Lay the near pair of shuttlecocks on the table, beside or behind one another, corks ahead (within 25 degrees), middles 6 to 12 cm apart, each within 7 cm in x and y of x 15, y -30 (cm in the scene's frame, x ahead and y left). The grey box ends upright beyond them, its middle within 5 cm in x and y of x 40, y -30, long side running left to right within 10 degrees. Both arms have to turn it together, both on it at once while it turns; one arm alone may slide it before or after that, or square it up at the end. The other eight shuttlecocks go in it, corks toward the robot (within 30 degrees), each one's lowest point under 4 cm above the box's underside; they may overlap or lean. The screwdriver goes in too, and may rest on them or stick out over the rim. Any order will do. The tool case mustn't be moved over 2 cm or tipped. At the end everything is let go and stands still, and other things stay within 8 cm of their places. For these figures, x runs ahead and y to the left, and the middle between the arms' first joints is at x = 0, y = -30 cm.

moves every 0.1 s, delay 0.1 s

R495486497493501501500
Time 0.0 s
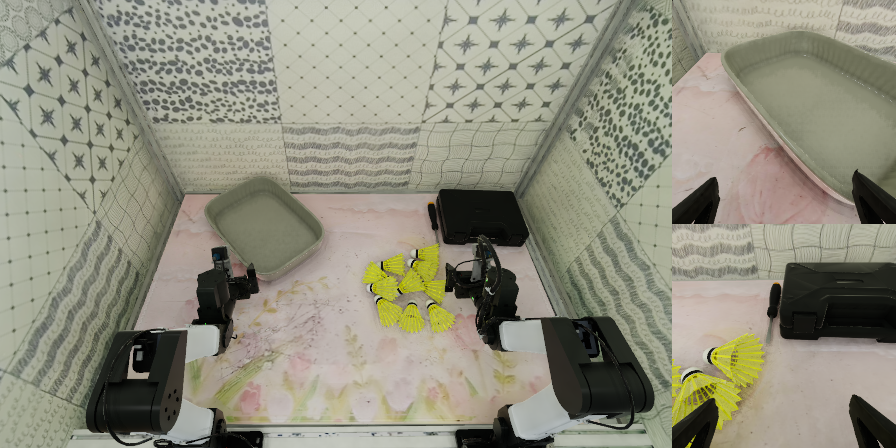C551 R585702380494538592600502505092 L431700378493537593600497509092

R490473494485502501500
R480468488480504502500
R472478480475505502500
R472511469466507501485
R476531463461509500485
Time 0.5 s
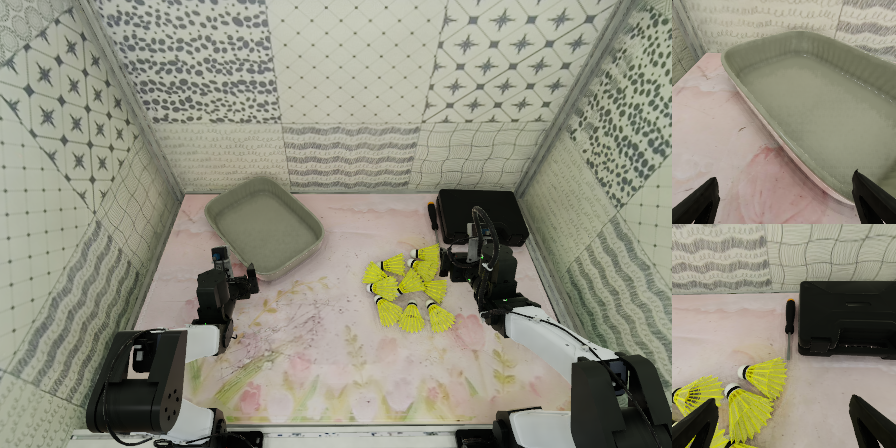C551 R574686379492550586600505506085 L431700378493537593600497509092

R481530463462511499474
R482524465464512499481
R482520466466512498473
R482517466467512497482
R482516465468512496490
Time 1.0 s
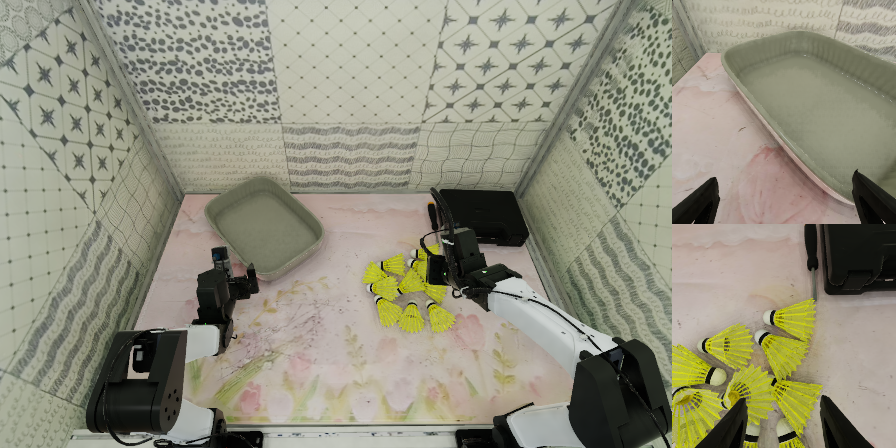C551 R562691371497580560600506497042 L431700378493537593600497509092

R482514465468513496500
R482514463469512495500
R484512464472512495500
R489511467476510495500
R493512471480509495500
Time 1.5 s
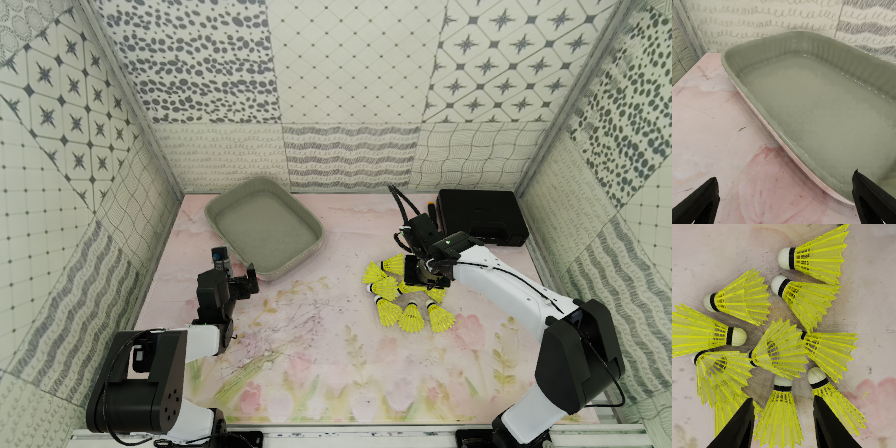C551 R550694363504594533599501486041 L431700378493537593600497509092

R495512475483507496500
R495512478485506497500
R495510481488504497500
R496508484490504498500
R496507486491503498500
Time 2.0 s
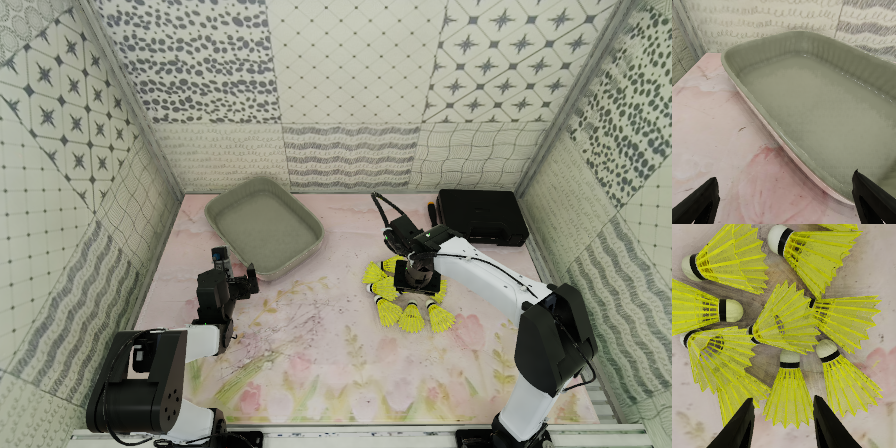C551 R547698359507598520598496481041 L431700378493537593600497509092

R496506487491503498500
R496506488491503498500
R497506488492502498500
R499504489493502498500
R501502489494501498500
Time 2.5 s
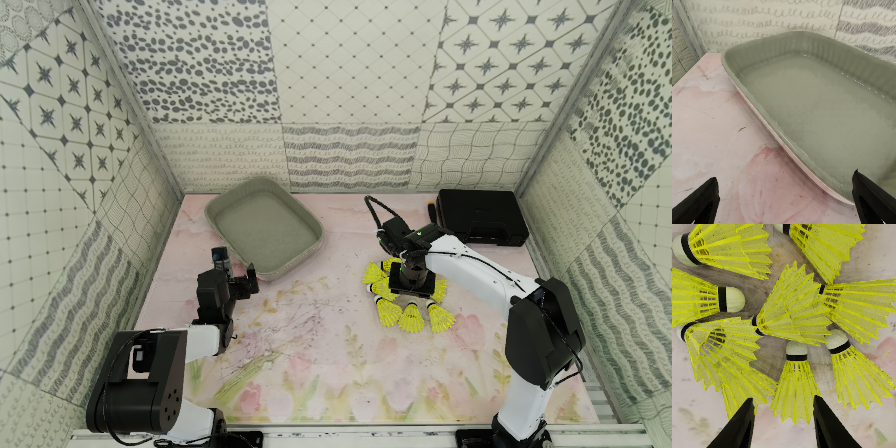C551 R545699357508599514598495479041 L431700378493537593600497509092

R502501491495501498500
R502501491496501497500
R502501492496501497500
R502501492496501497500
R503501492496501497500
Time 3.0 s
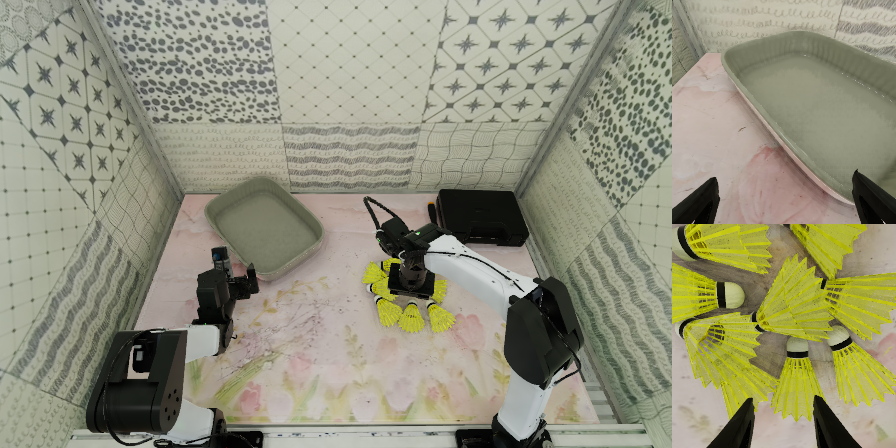C551 R545699357507599513598495479041 L431700378493537593600497509092

R503502492496501497500
R503502492496501497500
R503502493496500497500
R503502493496500497500
R503502493496500497500
R503501493496500498500
R503501492496500498500
R503501493497500498500
R502501494497500498500
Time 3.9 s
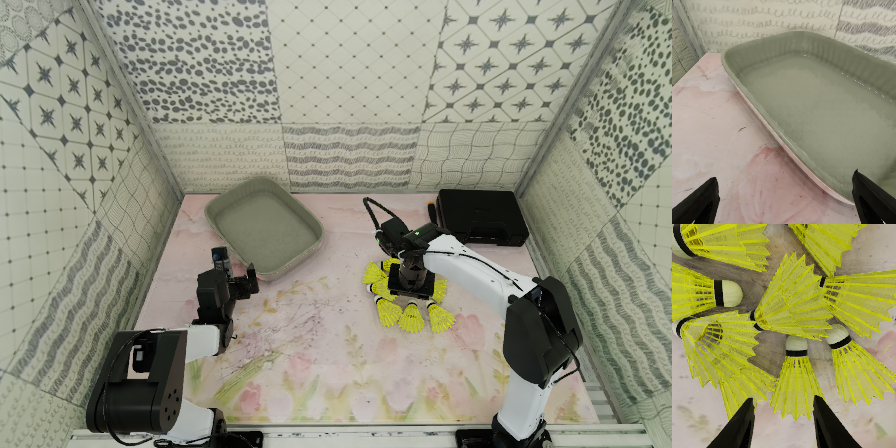C551 R545699357508599512598495479041 L431700378493537593600497509092

R502501494497500498500
R502501494497500498500
R502501495498500498500
R502501495
R502501496
R502501496
R502501496
R502501496
R502501496
R511513497499499503500
R519525499501497507500
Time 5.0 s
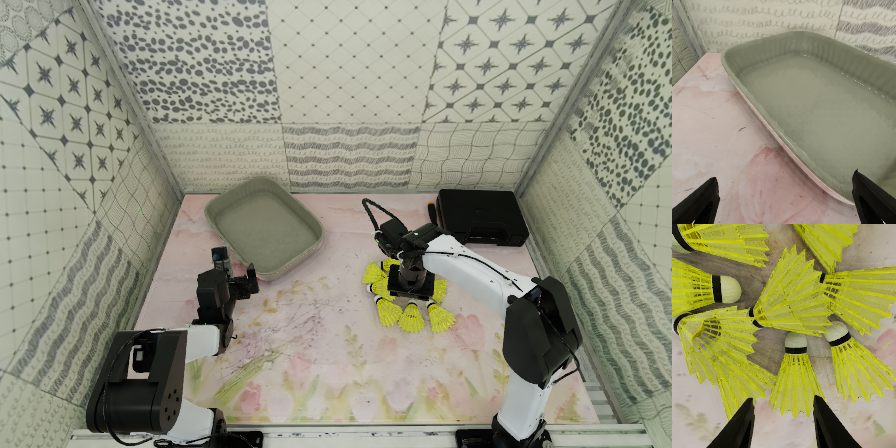C551 R545700356509599511598494479041 L431700378493537593600497509092

R517523499501497508500
R514519507505496512500
R505517514509494516500
R501521513509493514500
R498522513507495510500
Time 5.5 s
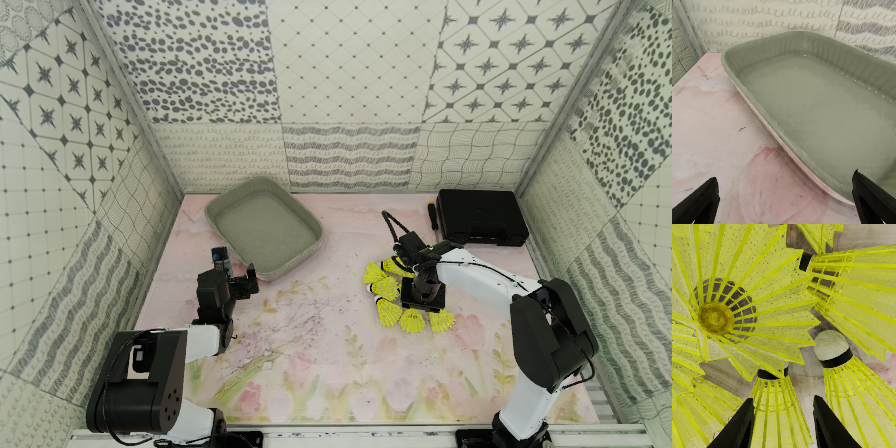C551 R552713354498599510598504481041 L431700378493537593600497509092

R495520511505495506500
R495519509504497504500
R497517508503498503500
R499515506502499502500
R500510505
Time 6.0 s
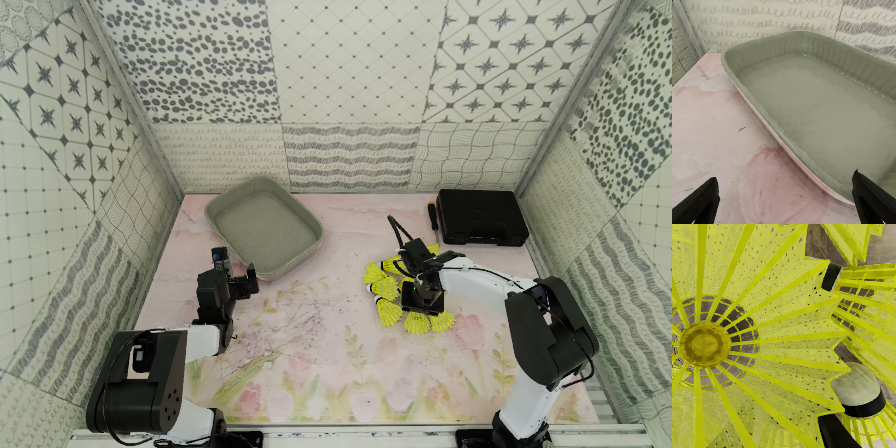C551 R551719356495599513598507484041 L431700378493537593600497509092

R500506503
R501504502501499502476
R502504501500499502476
R502504500500499501486
R502504500500499501488
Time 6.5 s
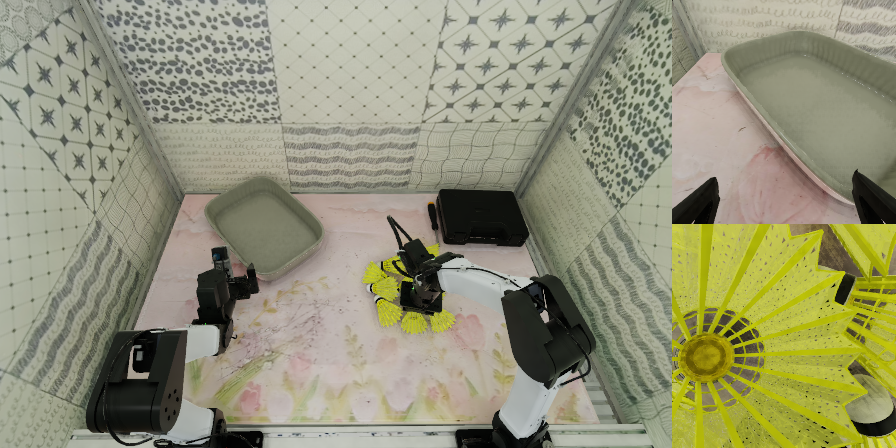C551 R551720357494599514598509484029 L431700378493537593600497509092

R503504500500499501489
R503504500500499501489
R498489494
R493474489
R487454484
R481437482
R480428480503500502490
R485431476
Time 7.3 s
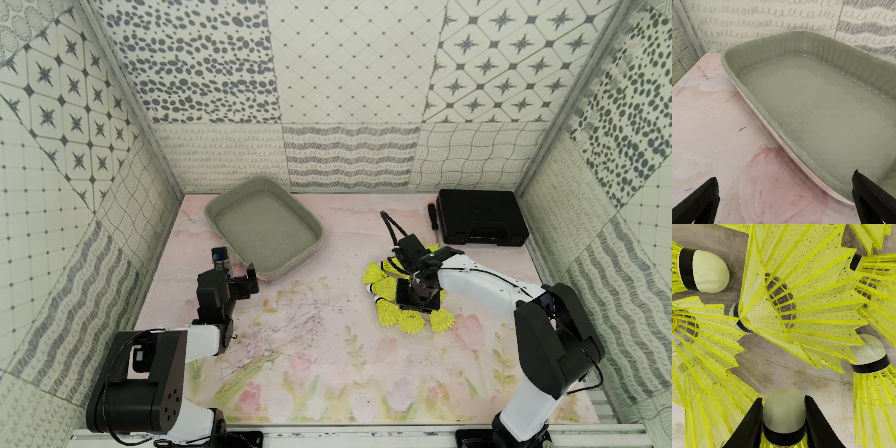C551 R544705353491598516599511487029 L431700378493537593600497509092

R496456479498503498490
R505478485498503497490
R510493491498503497490
R509496495499502498490
R506496498
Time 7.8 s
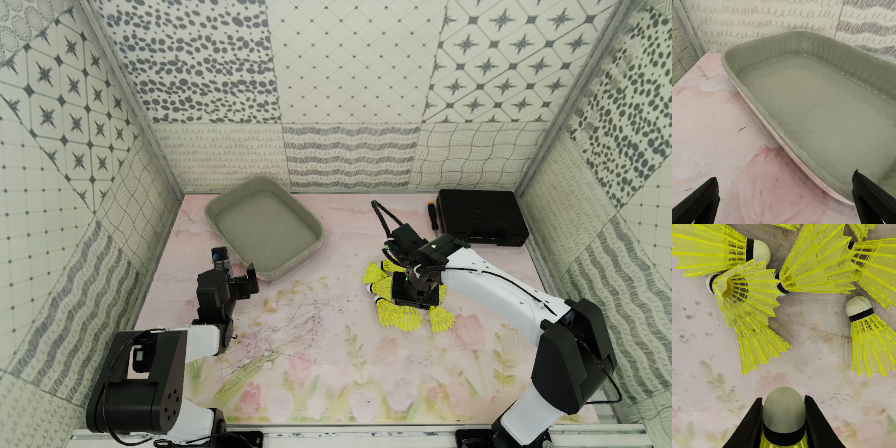C551 R542695348492599513599510486029 L431700378493537593600497509092

R505495500
R504495501
R504495501
R503495502
R503495502
R503495502
R503495502
R504495502
R503495502
R502495501
R502495501
R502495501
R502495501
R502495501
R502495501
R502496500
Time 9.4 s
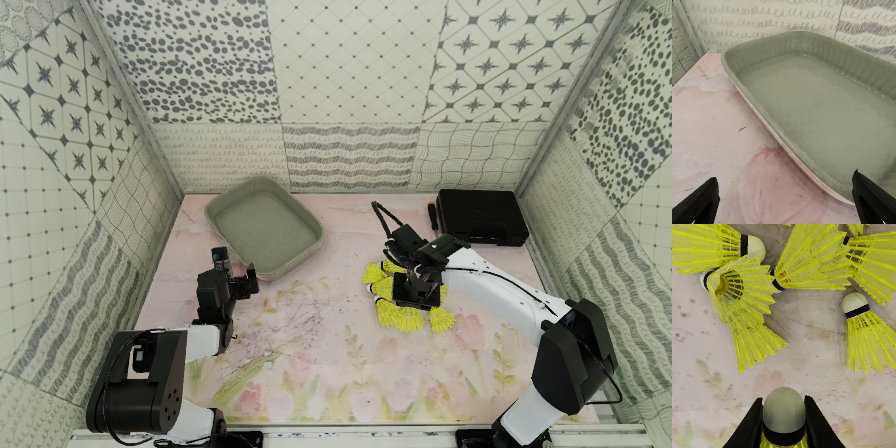C551 R542694348493599513599509486029 L431700378493537593600497509092

R501498500
hold
R501502500
hold
R489503491
R477505482500499498490
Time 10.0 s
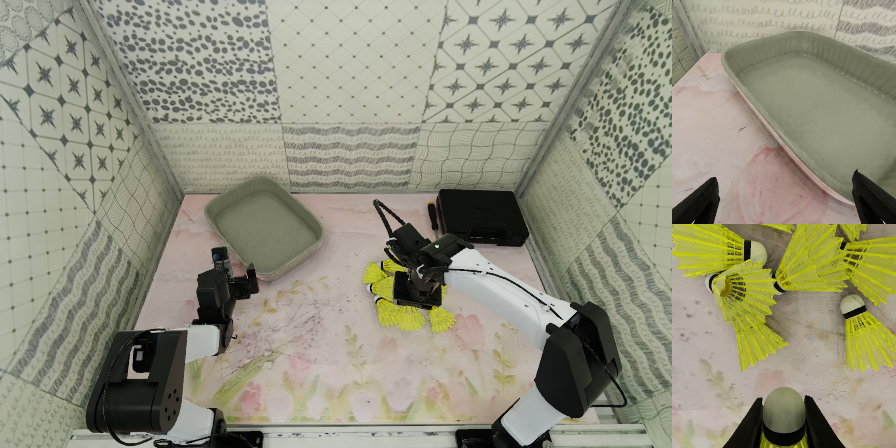C551 R542693348492599515598510485029 L431700378493537593600497509092

R472506478499498498490
R468508474499497498490
R470510475498499497490
R470511476498499496490
R468513475498498496490
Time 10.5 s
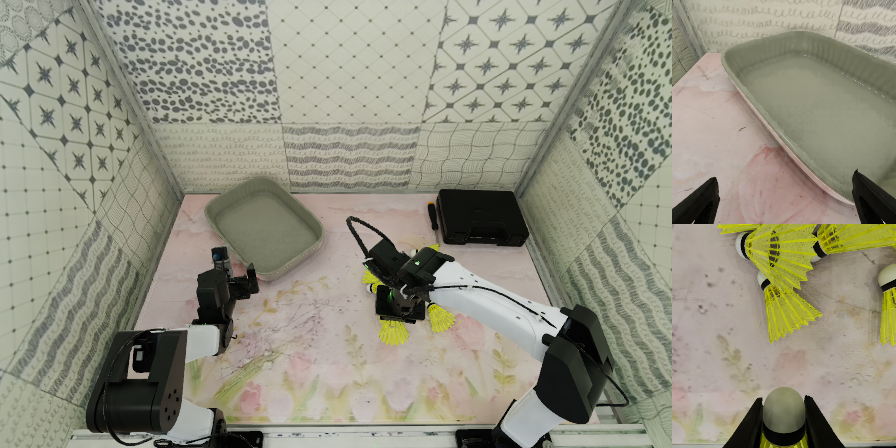C551 R529694337493599515599509492029 L431700378493537593600497509092

R466512476498498496490
R467511477499499496490
R466511477499499496490
R466513476499499495490
R468514476499499495490
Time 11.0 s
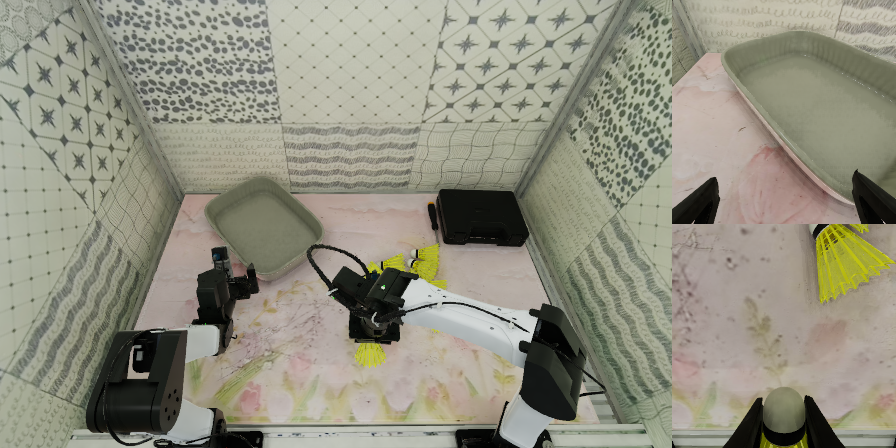C551 R515696327494599514600506498029 L431700378493537593600497509092

R469521477499498495490
R471526479499499495490
R473529482499499495490
R478537490499500497490
R484544497500500498490
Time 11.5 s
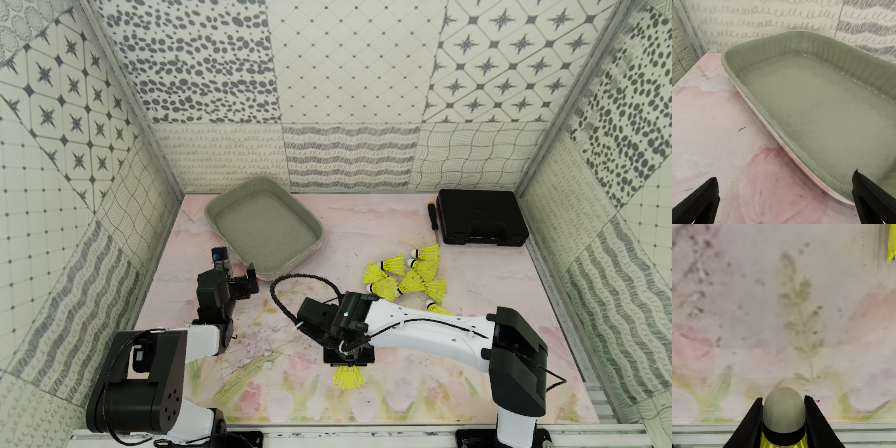C551 R504703318498599512600502502029 L431700378493537593600497509092

R491538501
R496540502
R497539503
R498536503
R499534503
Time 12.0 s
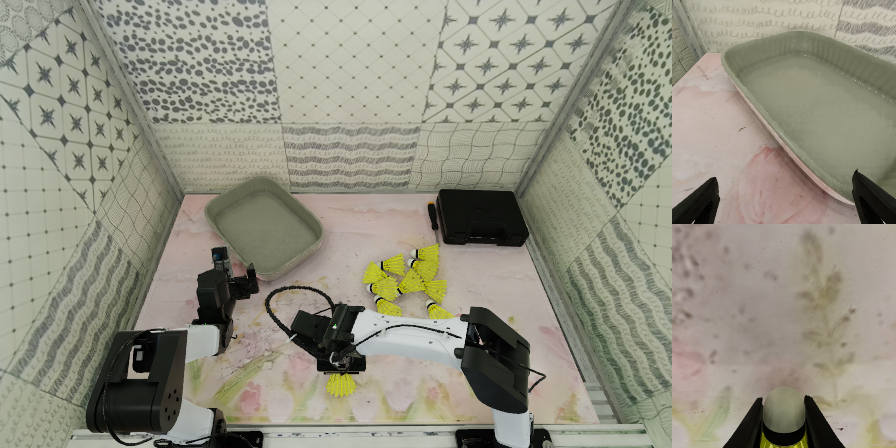C551 R502714319498599512600502501028 L431700378493537593600497509092

R499527503
R500523502
R502519501500499497514
R503517500499499497510
R504516500499499496507
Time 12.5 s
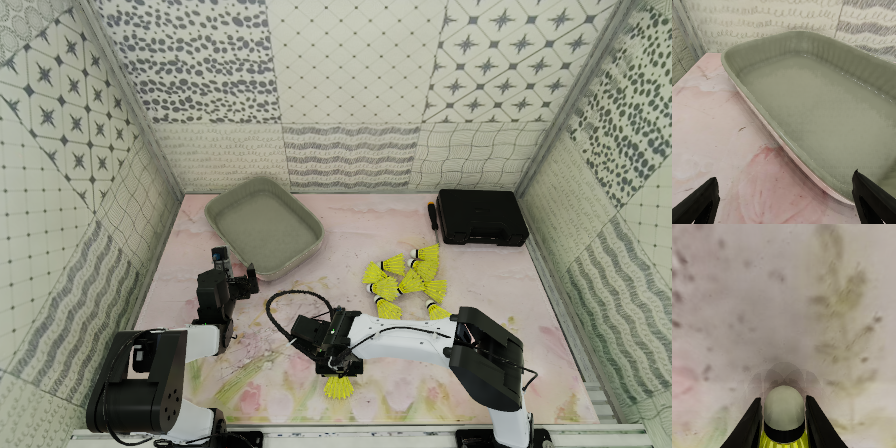C551 R500718319496599513600504501039 L431700378493537593600497509092

R505516500499499496500
R505516499499499496500
R506515499499499496500
R506516499499499496500
R506500497499499496500
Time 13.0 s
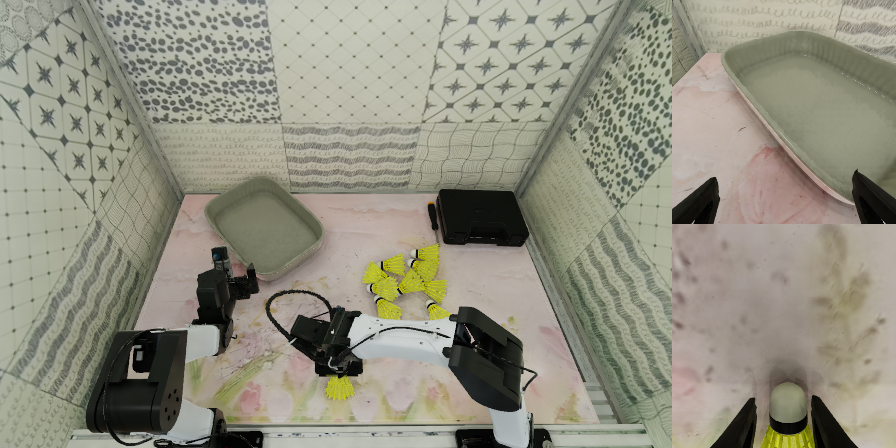C551 R500718319496599513600504501038 L431700378493537593600497509092

R505485495499499496500
R505475495499499496500
R504463496 L496499507496499497500
R505456494 L491498513492498494500
R507453491 L488496520489496492500
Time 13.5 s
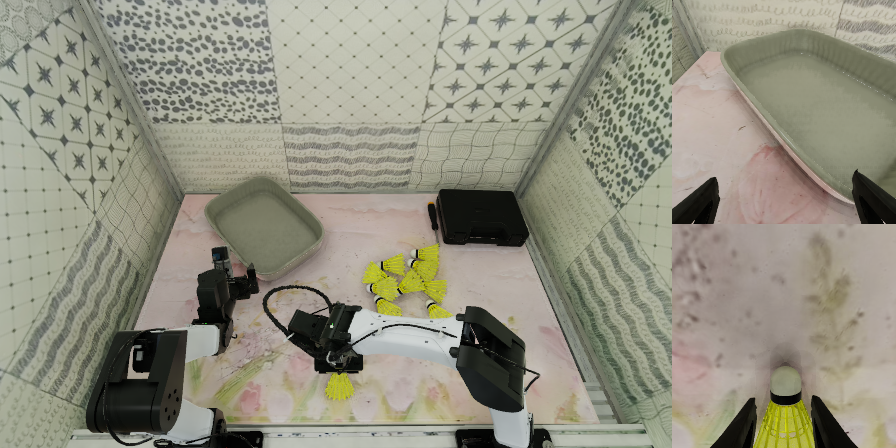C551 R500709319497599513600503501038 L431700379493540592599496510092

R508467491499499498500 L490498515491497493500
R520475497499498498500 L492506511488497492500
R531479504499498497500 L493512508484497490500
R537478509498498498500 L490509512483496489500
R542484515498497499500 L490504513484495489489
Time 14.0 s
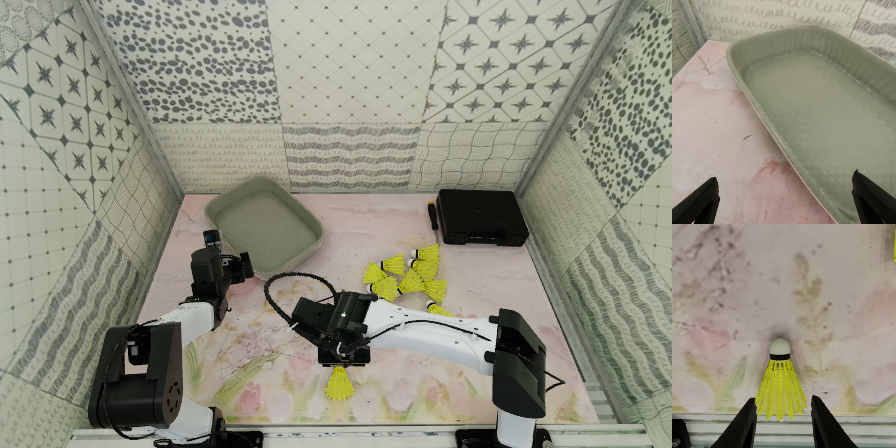C551 R505695320495599514600505501038 L426696387492549587598488516092

R544494517498496499500 L491507510483495489489
R544502515497494499500 L492510507482494489493
R528505509497494500500 L494511502485496491500
R524504511497493502507 L494510502485495491486
R524504513498493503507 L493509503485494491487
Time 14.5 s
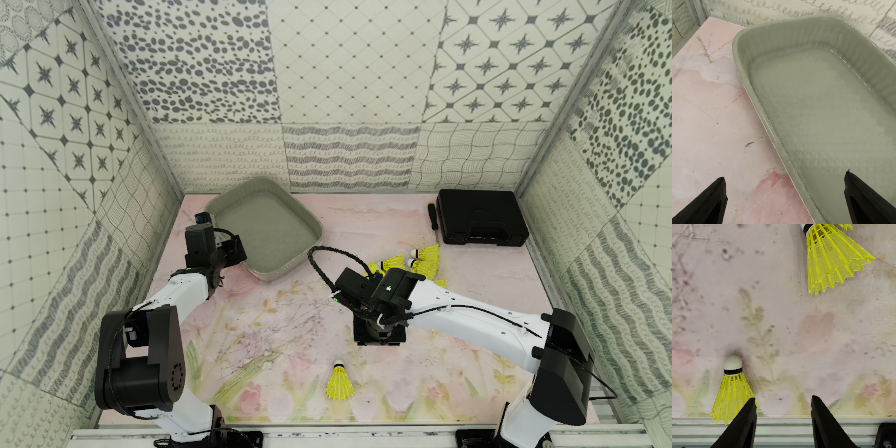C551 R522692327495599514600505501041 L423696392493562578595481524075

R531505517498493504500 L492506507484493490493
R524504513498494503500 L493505504488495492500
R522503513498493504500 L493507502487494492487
R523504514498492504500 L493508502485494492487
R530505516498493505500 L492506506484493491493
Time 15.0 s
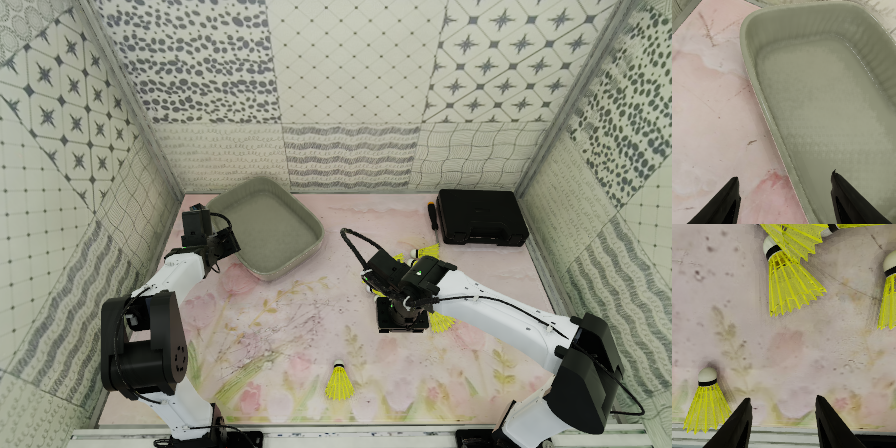C551 R534692334492599513600508503045 L421696396493572569592477533056

R523504513498494504500 L493505503487494493500
R521503512499492504500 L493506500486493493500
R522504514499491505500 L493508500484493492500
R529505517498492505500 L491507505483491492500
R522504513499493504500 L492507500486493493500
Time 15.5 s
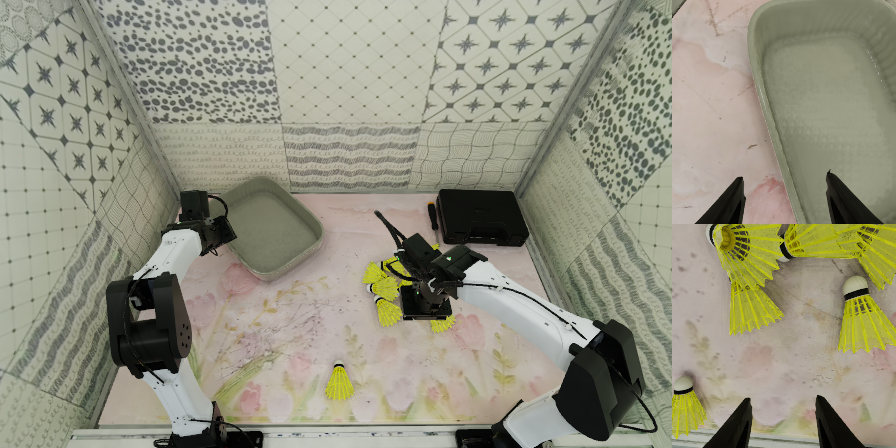C551 R548693342489599512599510503045 L418695403494580559587475542056

R519504513499492505500 L492509498485492493500
R521505514499491505500 L492509498483492493500
R526505517499493506500 L490507503484491493500
R521505514499493505500 L492508499485493494500
R512509511499492504500 L493512494485493494500
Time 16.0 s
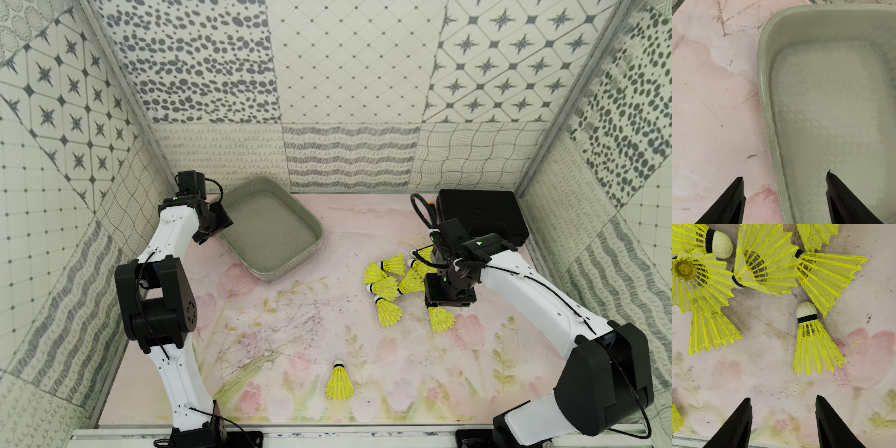C551 R561692348487598512599513504045 L415694408495587549582475552056

R507513510499492504500 L494514494486494495500
R506515511498493504500 L494513496487494495500
R506516511498495504500 L495513495488494496500
R503516508498495504500 L495511494489495496500
R501514507498495504500 L496510493490495497500
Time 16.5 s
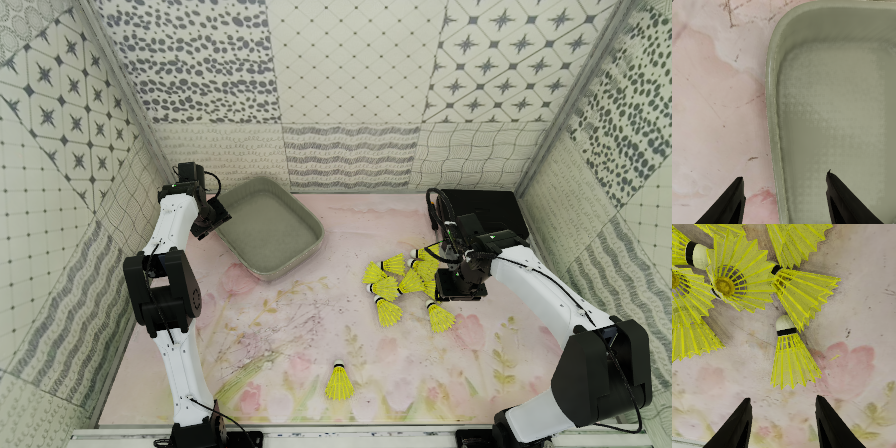C551 R566694352485598512599514509045 L413696410496591541578478559056

R501514506498496504500 L495509493491496497500
R501515505497496504500 L495509493491496497500
R501514505497497504500 L495509494492496497500
R500514504497497503500 L495509494492496498500
R498512503498497503500 L497509492493497498500
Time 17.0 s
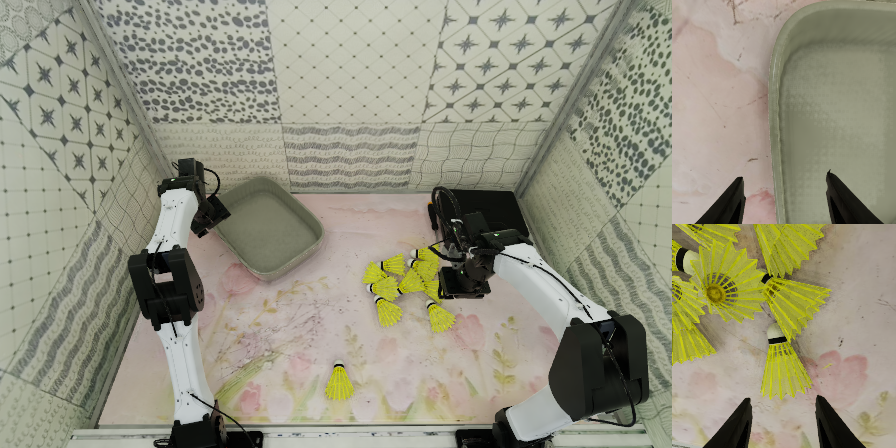C551 R569696354484598512598515510045 L412697412496593537576479562056

R496511502498497503500 L497508491493498498500
R496510501498497503500 L498508491494498498500
R496510500497498503500 L497507492495498499500
R496510500497498503500 L497507492495498499500
R496510499497498503500 L497507493495499499500
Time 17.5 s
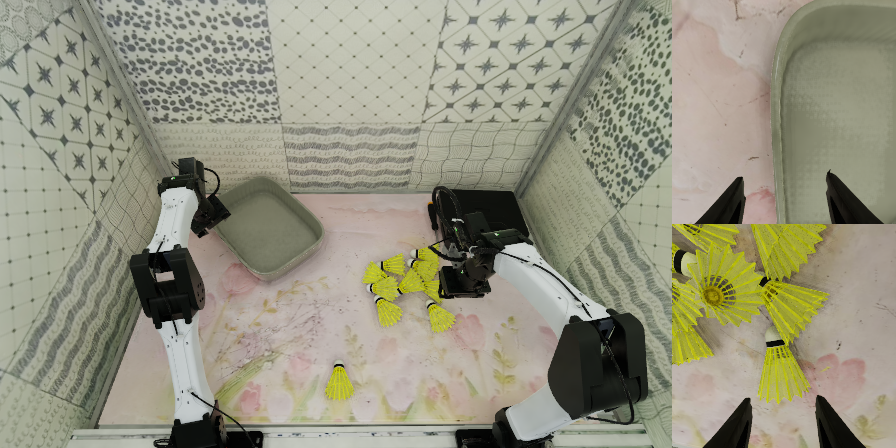C551 R569696355484598512598515511045 L412697411496594535575479563056

R496510499497498503500 L498507493495499499500
R496510499497498503500 L498507493496499499500
R496510500497498503500 L498507493496499499500
R496510499497498503500 L498507493496499499500
R496509500497498503500 L498507493496499499500
R496507499498499503500 L498507493496499499500
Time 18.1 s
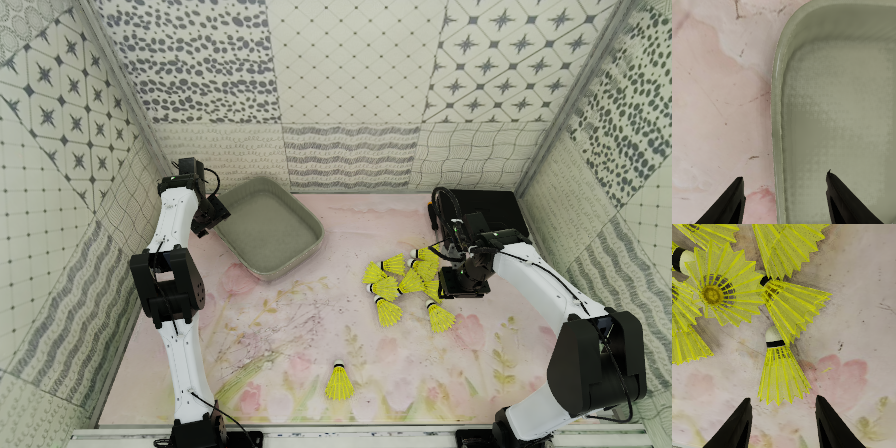C551 R568697354483598511598516511045 L412697411496594535575480563056

R497507500498499503500 L498507493496499499500
R497507500 L498507493496499499500
R497506500 L498507494496499499500
R497506500 L499506496497499499500
R497506500 L500505497
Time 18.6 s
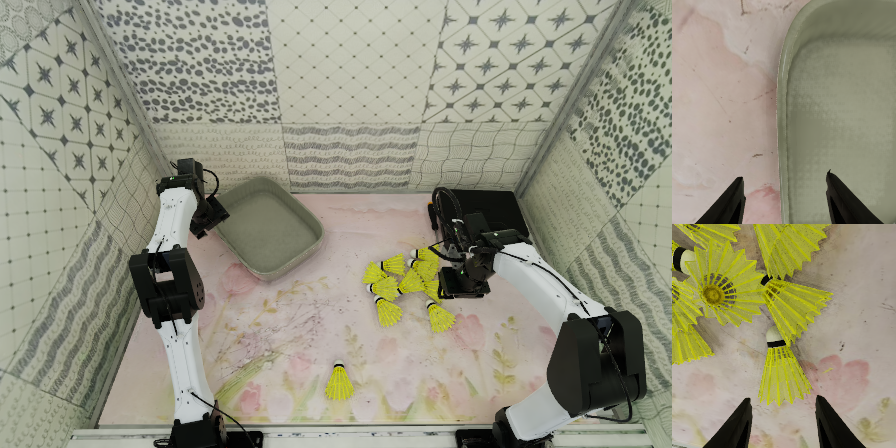C551 R568697354482598511598517511045 L412698410496594533574481564056

R497506500 L501503499
R497506500
R497506500
R498504500
R499502499
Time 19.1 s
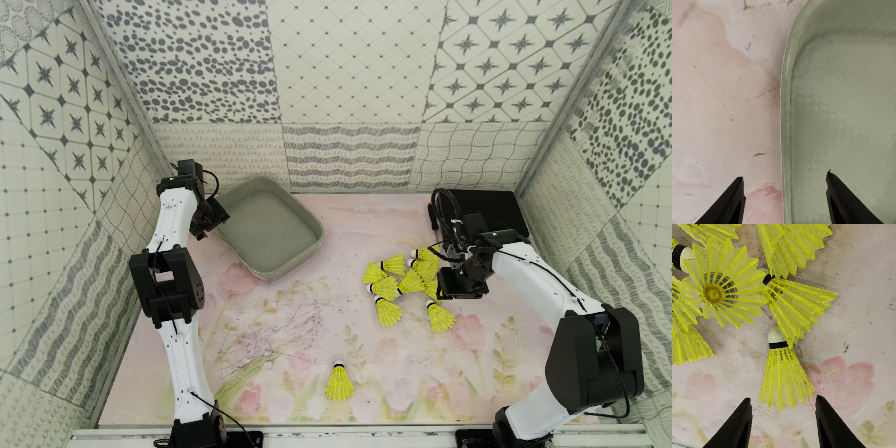C551 R568699354481598509598518512045 L412699410496595532574481564056

hold
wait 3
R496513502 L503514504
R492526504500498500500 L506527508
R490535505 L505534511
R489537507 L504533515
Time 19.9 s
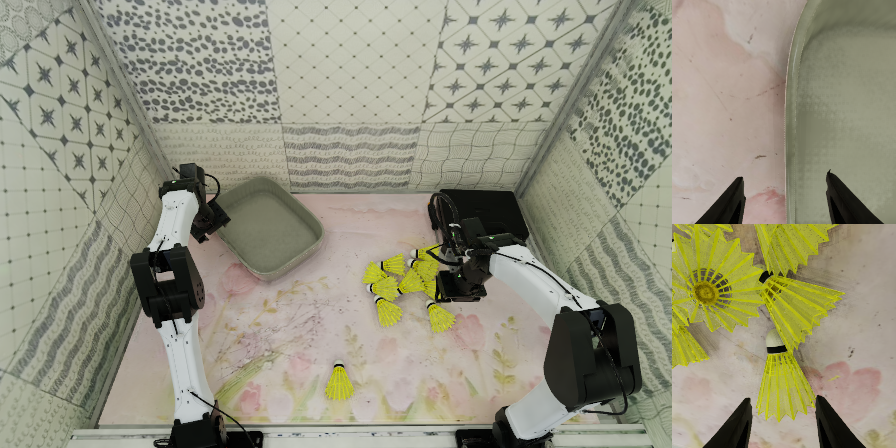C551 R567706354481598507598518512045 L412706409497596529573482566056

R488530509503498500500 L503523516
R489524511504499500500 L503514517504501501500
R491519511504500500500 L503508515504501501500
R492517509503500500500 L503507513504501501500
R494514507 L504502511504501501460
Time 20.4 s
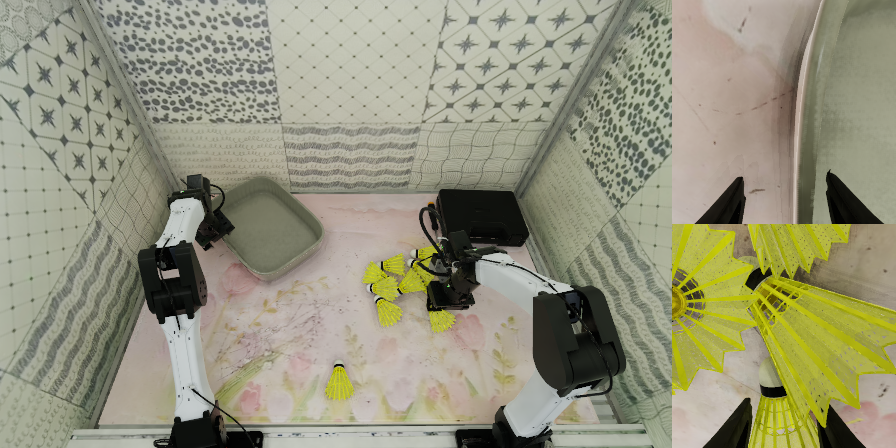C551 R565716356480598507597519514045 L411715412497596528573483566056

R494512505 L504498510504501501460
R495508504 L507497498503501501463
R496504503 L509498487502501501483
R496502502501501500472 L511496471501500501493
R497501500500501499472 L514496460499501501493
